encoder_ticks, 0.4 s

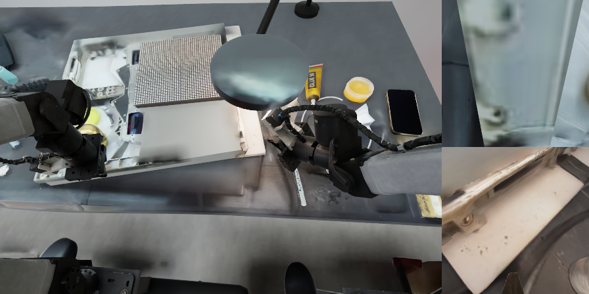R joints 27 105 38 29 -18 -23, 356 -72 31, 53 61 -59, 81 -57 14, 0. L joints 5 89 50 -49 -2 -97, 249 340 37, 2 4 -100, 98 22 3, 19. Camera 50 9 549, 47 8 -88, 7 -100 -5
2354,3246,2481,2383,1848,1784,0,2106,3063,2619,1486,2023,943,19

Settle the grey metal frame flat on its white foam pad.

2354,3246,2481,2383,1849,1784,0,2101,3080,2626,1500,1992,952,63
